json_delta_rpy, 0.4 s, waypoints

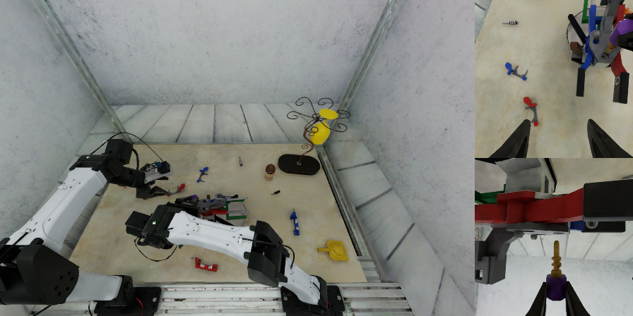R 261 93 214, 85 -19 -49, 20 98 -2, 19. L 317 203 217, 26 -58 -77, -96 -24 -14, 54. Camera -55 -55 792, 66 -1 -75, -1 -100 0

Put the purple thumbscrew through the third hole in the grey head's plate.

{"right": {"position": {"x": -1.8, "y": 3.2, "z": -2.5}, "rotation": {"roll": 0.9, "pitch": -0.3, "yaw": 0.3}, "grip": 0.00}, "left": {"rotation": {"roll": 0.0, "pitch": -0.1, "yaw": -0.1}, "grip": 0.56}}
